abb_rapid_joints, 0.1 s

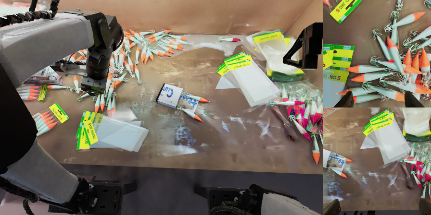R joints -12 77 97 -84 -5 -11, 273 -274 311, 45 -1 -89, 0 -100 1, 93. L joints -10 108 81 -67 -26 -103, 337 246 99, 1 44 -90, 100 2 2, 61. Camera 56 -1 549, 42 4 -91, 4 -100 -2
T_ROB_R: MoveAbsJ [-11.7,76.9,97.2,-84.0,-5.0,-10.7], vmax, fine, tool0;
T_ROB_R: g_MoveTo 93.2;
T_ROB_L: MoveAbsJ [-9.8,107.8,80.8,-67.4,-26.1,-102.6], vmax, fine, tool0;
T_ROB_L: g_MoveTo 61.1;

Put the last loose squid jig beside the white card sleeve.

T_ROB_L: MoveAbsJ [-4.9,109.6,82.2,-65.5,-27.9,-99.0], vmax, fine, tool0;
T_ROB_L: g_MoveTo 61.6;
